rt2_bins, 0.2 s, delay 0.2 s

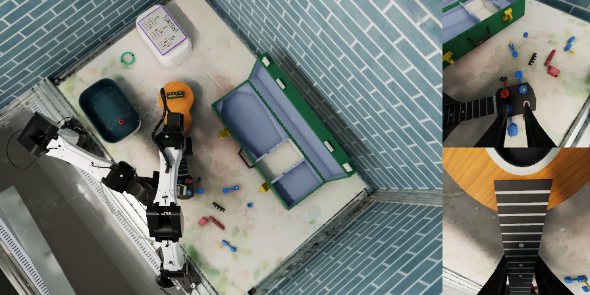R 281 26 54, 0 0 -100, 84 -55 0, 36. L 189 -83 114, 51 -48 -71, -72 -70 -4, 27. Camera 307 -181 1269, 8 10 -99, 77 -64 0

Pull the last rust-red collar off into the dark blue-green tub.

0 128 128 128 128 128 128 255 128 128 126 129 129 129 181
